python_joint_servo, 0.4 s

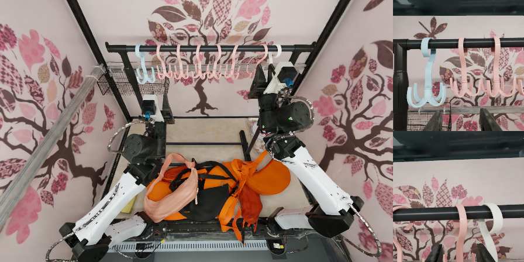R joints 36 79 96 18 29 -17, 344 -160 645, 86 1 51, 4 -100 -4, 31. L joints -40 63 71 26 -33 21, 299 178 581, 88 -2 48, -1 -100 -1, 40. Camera -116 62 906, 63 -1 -78, -2 -100 0
right.servo_j([0.630, 1.378, 1.674, 0.319, 0.508, -0.298])
right.gripper.move(0.031)
left.servo_j([-0.691, 1.104, 1.247, 0.452, -0.570, 0.375])
left.gripper.move(0.040)

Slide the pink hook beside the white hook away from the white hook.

right.servo_j([0.528, 1.333, 1.634, 0.262, 0.323, -0.081])
right.gripper.move(0.026)
